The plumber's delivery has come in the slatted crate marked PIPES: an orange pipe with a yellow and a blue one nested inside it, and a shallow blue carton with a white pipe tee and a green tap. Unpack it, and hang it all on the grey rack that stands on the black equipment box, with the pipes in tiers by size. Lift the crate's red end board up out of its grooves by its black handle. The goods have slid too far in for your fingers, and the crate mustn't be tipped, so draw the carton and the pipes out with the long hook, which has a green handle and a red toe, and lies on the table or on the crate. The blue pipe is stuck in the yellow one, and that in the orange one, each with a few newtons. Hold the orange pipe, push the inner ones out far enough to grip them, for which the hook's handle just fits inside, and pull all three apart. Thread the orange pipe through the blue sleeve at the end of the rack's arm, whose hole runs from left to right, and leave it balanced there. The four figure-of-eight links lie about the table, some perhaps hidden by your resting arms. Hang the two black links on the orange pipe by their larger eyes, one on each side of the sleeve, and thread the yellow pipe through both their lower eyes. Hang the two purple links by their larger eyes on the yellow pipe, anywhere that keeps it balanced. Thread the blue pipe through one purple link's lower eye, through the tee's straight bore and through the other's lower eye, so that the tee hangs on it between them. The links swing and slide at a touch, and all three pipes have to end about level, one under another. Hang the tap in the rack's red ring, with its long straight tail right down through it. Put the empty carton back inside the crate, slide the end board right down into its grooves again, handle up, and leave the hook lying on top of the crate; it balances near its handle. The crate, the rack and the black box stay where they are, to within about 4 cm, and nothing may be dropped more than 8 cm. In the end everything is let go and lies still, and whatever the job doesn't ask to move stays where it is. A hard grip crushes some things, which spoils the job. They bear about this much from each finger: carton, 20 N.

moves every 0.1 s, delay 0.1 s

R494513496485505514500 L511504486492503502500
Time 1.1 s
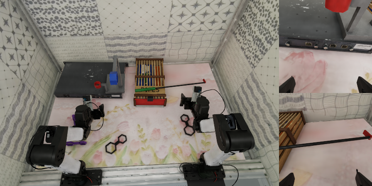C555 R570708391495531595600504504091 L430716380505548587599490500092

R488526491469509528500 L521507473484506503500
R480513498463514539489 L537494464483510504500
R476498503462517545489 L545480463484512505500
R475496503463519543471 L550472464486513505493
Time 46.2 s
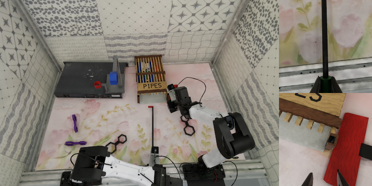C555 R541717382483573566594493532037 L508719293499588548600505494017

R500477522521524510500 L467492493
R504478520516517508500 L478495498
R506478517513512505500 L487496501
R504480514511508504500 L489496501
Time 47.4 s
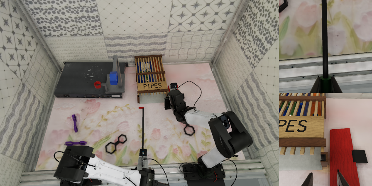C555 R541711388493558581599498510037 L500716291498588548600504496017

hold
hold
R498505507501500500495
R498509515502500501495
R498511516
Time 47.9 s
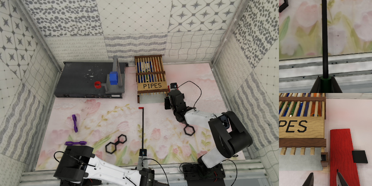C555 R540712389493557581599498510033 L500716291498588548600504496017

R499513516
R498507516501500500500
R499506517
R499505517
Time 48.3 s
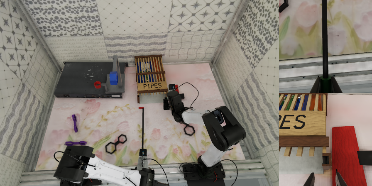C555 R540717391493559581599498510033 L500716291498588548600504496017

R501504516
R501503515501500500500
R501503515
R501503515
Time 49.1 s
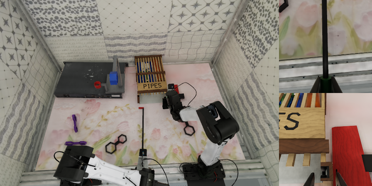C555 R540721394494559581600497509033 L500716291498588548600504496017

R499498509
R500499508
R500499507
R500501503
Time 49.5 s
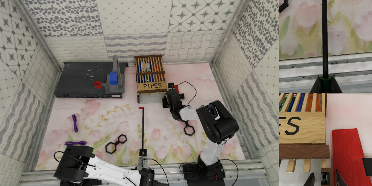C555 R540720396494558581600498509033 L500716291498588548600504496017

hold
hold
hold
R500500500499500500467
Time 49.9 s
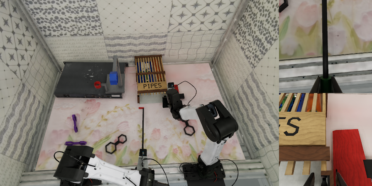C555 R540721396493558581599498510033 L500716291498588548600504496017

R500499500499500500467
R499500500499500501487
R499499500499500500488
R499499500499500500488
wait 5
R499500497499501500490
R499500495499502501490
R497500491499503501490
R496500487499504501490
R495500483499505501490
R494500479499506500490
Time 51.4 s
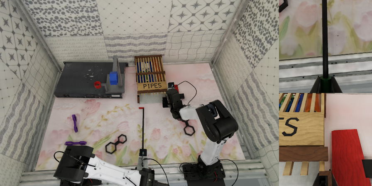C555 R540721396494558581600497509013 L500716291498588548600504496017

R492500476499507500490
R493501474499506500490
R497501477499505500490
R498501478499504500490
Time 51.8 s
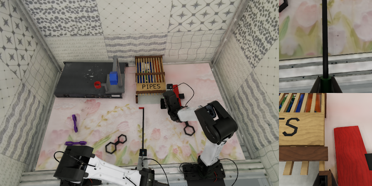C555 R537721394497558582600498506013 L500716291498588548600504496017

R498500478498503499490
R497500476498503499490
R497500477498503499490
R497500477498502499490
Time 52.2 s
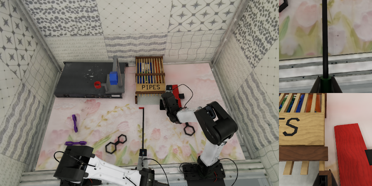C555 R537721392498558582600498504013 L500716291498588548600504496017

R496500477
R496500478
R497500480
R498500481
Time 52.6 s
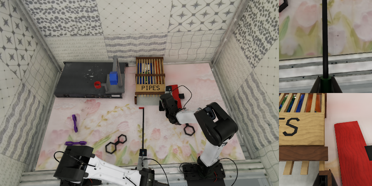C555 R536721390499558582600498502013 L500716291498588548600504496017

R498500482
R498500483
R498500483
R498500483
R498500482
R498500483
R498500480
R497500477499501499490
R498500476
R497501475
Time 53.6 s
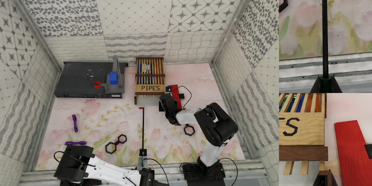C555 R536721389500557582600498501013 L500716291498588548600504496017

R497501475
R497501477
R498501478
R498500480
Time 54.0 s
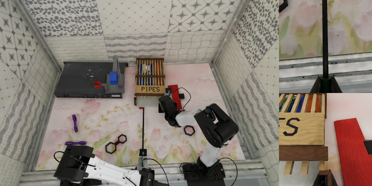C555 R535721387501557582600498500013 L500716291498588548600504496017

R499500481497498499490
R499500481497498499490
R499500481497498499490
R499500481497498499490
R499500482497498499490
R499500482497499499490
R498500484497498499514
R498500486497498499500
R499500488498498499518
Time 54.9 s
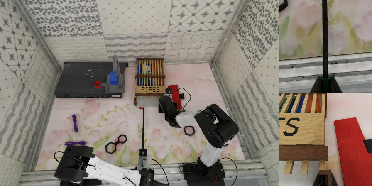C555 R535721387500557582600498501019 L500716291498588548600504496017

R501502493498500499507
R503504492497500499500
R504505491497501498500
R503501484496499498500
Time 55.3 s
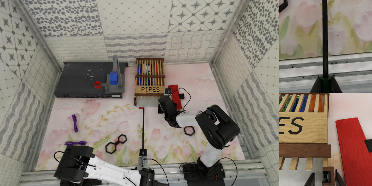C555 R534720386499558582600498502031 L500716291498588548600504496017

R501497478495498497500
R496487469494487497500
R491480462494476497500
R496481462494459497511
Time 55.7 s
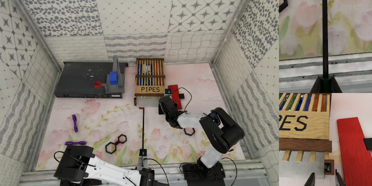C555 R534717382495559581600498508031 L500716291498588548600504496017

R500487466495447497511
R511496470494443496514
R510502469494440496509
R507504469494440498512
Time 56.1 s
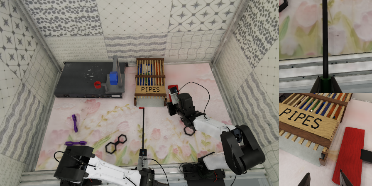C555 R542709377462561569587496550049 L500716291498588548600504496017

R505498472495442500508
R506493482496445502511
R508494486495449502507
R507497489495456502508
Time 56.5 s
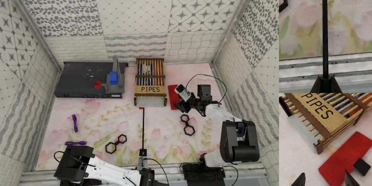C555 R551707380439565545555494583063 L500716291498588548600504496017

R505498487494462503505
R496500479494473504500
R491500474493483505500
R487500471493490506500
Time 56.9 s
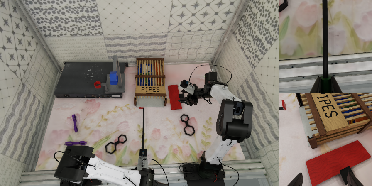C555 R556706383431567528531492595067 L500716291498588548600504496017

R489499477493494505500
R491498482494496505500
R492498484494498505500
R493498487494499505500
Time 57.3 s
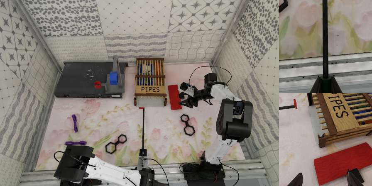C555 R555706379428566522525494597067 L500716291498588548600504496017

R494499490495500503500
R496500493497500502500
R498500496
R499500497
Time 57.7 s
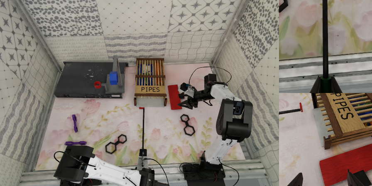C555 R553706377426565519524499597067 L500716291498588548600504496017

R499500498
hold
hold
hold
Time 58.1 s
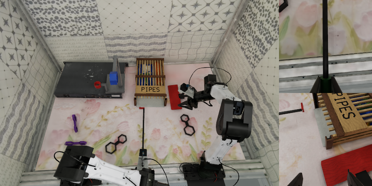C555 R553706377426564519524500597067 L500716291498588548600504496017

hold
hold
hold
hold
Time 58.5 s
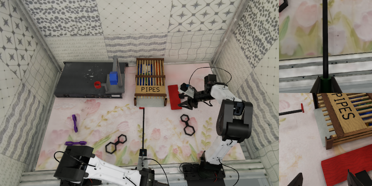C555 R553706376426564519525500597067 L500716291498588548600504496017

L503500509499501500490
L505500517499503500490
L506500529499503499490
L506498538499503499490
L507494543499504498490
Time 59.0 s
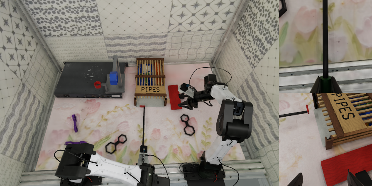C555 R553706377426564519525500597067 L500718297496588547600507496017

L510489544499504496490
L510488529499505495490
L510489529500505495490
L510490532500505496490
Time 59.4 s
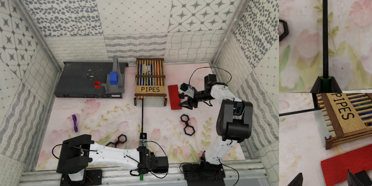C555 R553706377426564519525499597067 L499719311495588547600508496017

L509490526500504495490
L509489533500502495490
L511489535500503495490
L511488528500503494490
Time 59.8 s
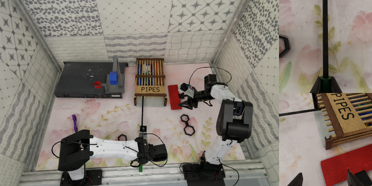C555 R553706377426564519525499597067 L498719321494589546599510495017

L512487530500502494490
L514487528501502493490
L516487524501502493490
L516487524501501493490
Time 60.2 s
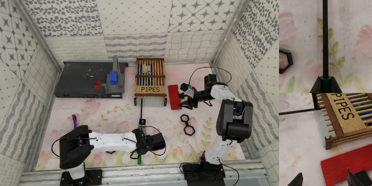C555 R553706377426564519525499597067 L497719328493589545599510495017

L516488521501501493490
L516490520501501494490
L514492518502500494490
L514493513502501495490
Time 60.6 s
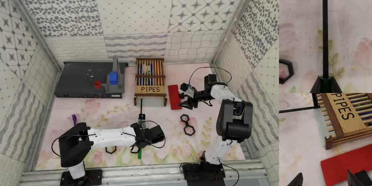C555 R553706377426564519525499597067 L498718334494589545600509496017

L514492512502501494490
L514491513501500494490
L514491516501500494490
L515491517502499494490
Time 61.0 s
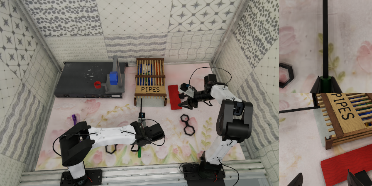C555 R553706377426564519525499597067 L497718336494589545599509496017

L514492514502500494490
L513492511502500494490
L513492510502500494490
L513492510502500494490
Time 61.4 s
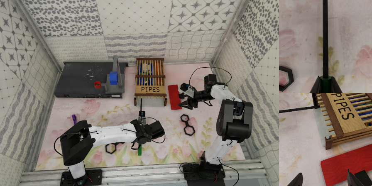C555 R553706377426564519525499597067 L498718337493589544600509496017

L513492510502500494490
L513492510502500494490
L512493509502500494490
L510494509503500495490
L510495509503500496490
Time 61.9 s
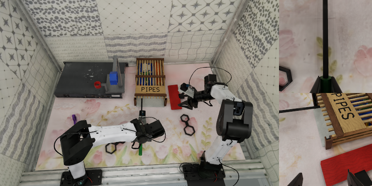C555 R553706377426565520525499597067 L498717337495590544600508496017

L510495509503500496490
L509494505503499496490
L507494500504499496490
L507493494504499496490
L506492488504500496490
L506491493504500496490
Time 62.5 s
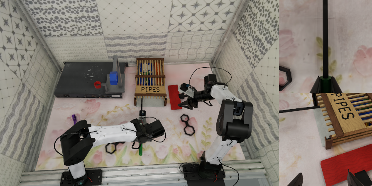C555 R553706377426565520525499597067 L500717337496590544600506496017

L504489497504501498490
L500490505503500498490
L500490508503500499490
L500490508503500498490
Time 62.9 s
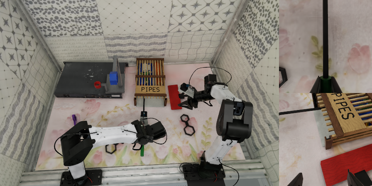C555 R553706377426565520525499597067 L501717337498589545600505495017

L501491508503499498490
L501492507503500499490
L501493508
L501493506
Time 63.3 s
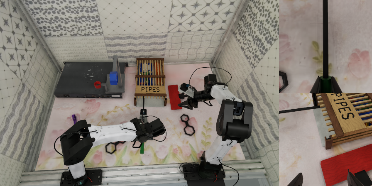C555 R553706377426565520525499597067 L501716339498589545600504495017

L501494506
L501495506502499500490
L501496505
L500497503
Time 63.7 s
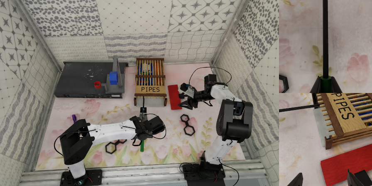C555 R553706377426565520525499597067 L501715342499589546600504496017

hold
L500498498
L500498498
L500498498
L500498499
hold
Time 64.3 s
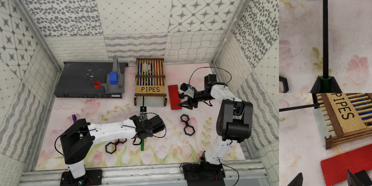C555 R553706377426565520525499597067 L501715343498589546600504496017

hold
hold
hold
hold
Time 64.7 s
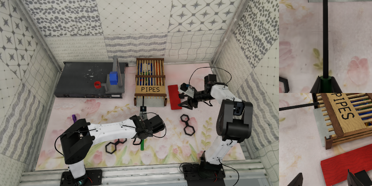C555 R553706377426565520525499597067 L501714343498588547600504497017

L500500498
hold
hold
hold
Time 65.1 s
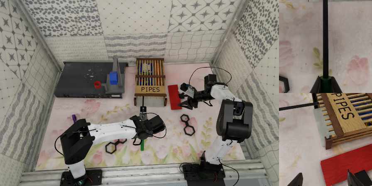C555 R553706377426565520525499597067 L501714343498588547600504497017

hold
L508498500499501488490
L517496501498501477490
L517493500497502467490
L517487499496502460490
L516482501497502456490
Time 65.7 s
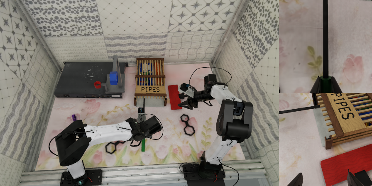C555 R553706377426565520525499597067 L501716342514588546599486498017

L518480501497502455490
L520479500497503454490
L521477501498503453490
L516480500498503456490
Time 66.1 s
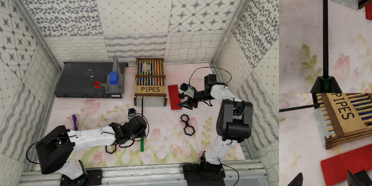C555 R553706377426565520525499597067 L499716342538581545590457501017

L512482500498502459490
L507491498497502472490
L503497497498501483490
L504496497498501490490
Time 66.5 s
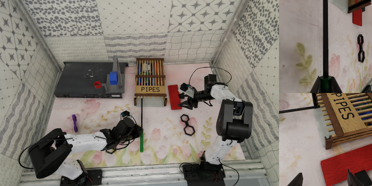C555 R553706377426565520525499597067 L499718342558568544575434503017

L503497497498502492490
L502497494498501494490
L500498490498501494490
L498499484498500495490
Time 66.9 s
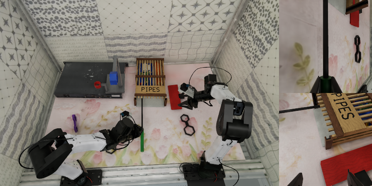C555 R553706377426565520525499597067 L499717342560567545573432504017

L496499480497499495490
L495498471497498496490
L494499466497497496490
L493500460498498497490
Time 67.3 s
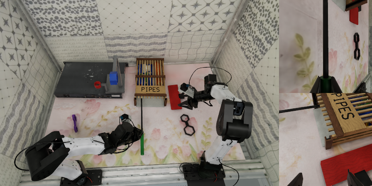C555 R553706377426565520525499597067 L499717335560566545572431505017

L492501460498498497490
L491501461498497497490
L491501462498497497490
L491501462498497497490
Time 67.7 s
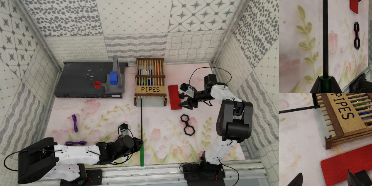C555 R553706377426565520525499597067 L498717323560566545572431505017

L491501463498496498490
L492502462498497498490
L492502463498498498490
L493502465498499497490
